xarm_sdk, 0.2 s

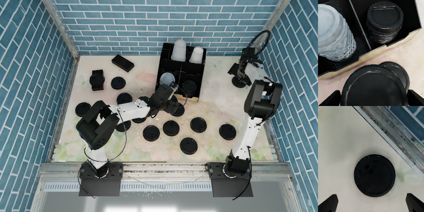R 515 -448 69, 37 -32 -88, -66 -75 -1, 94. L 343 -22 90, 56 -41 -72, -59 -81 0, 89. Camera -139 46 936, 47 -1 -88, 0 -100 1
right.set_servo_cartesian([515.4, -448.3, 68.9, -179.6, -28.9, -41.6])
right.set_gripper_position(847)
left.set_servo_cartesian([343.1, -22.3, 90.0, 179.8, -43.7, -36.2])
left.set_gripper_position(804)

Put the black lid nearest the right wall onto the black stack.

right.set_servo_cartesian([512.4, -452.1, 68.7, -180.6, -28.6, -41.9])
left.set_servo_cartesian([363.4, -54.9, 98.0, 180.4, -43.4, -35.4])
left.set_gripper_position(781)
